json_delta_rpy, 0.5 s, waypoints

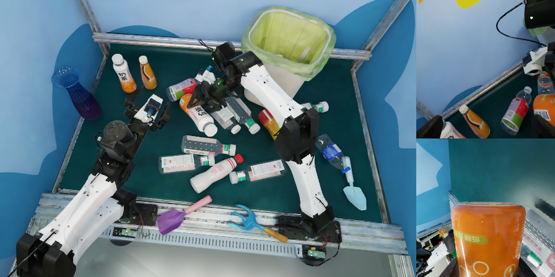R 326 100 181, -29 70 -65, 18 -63 -76, 51. L 292 217 277, 96 -27 6, -20 -84 -50, 84. Camera -148 26 890, 46 3 -89, 8 -100 1

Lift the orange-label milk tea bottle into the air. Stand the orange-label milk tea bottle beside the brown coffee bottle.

{"right": {"position": {"x": 16.4, "y": 20.5, "z": 28.1}, "rotation": {"roll": 1.4, "pitch": 17.0, "yaw": -15.0}, "grip": 0.39}, "left": {"position": {"x": -46.5, "y": -35.0, "z": -13.5}, "rotation": {"roll": 15.5, "pitch": -0.1, "yaw": -13.0}}}
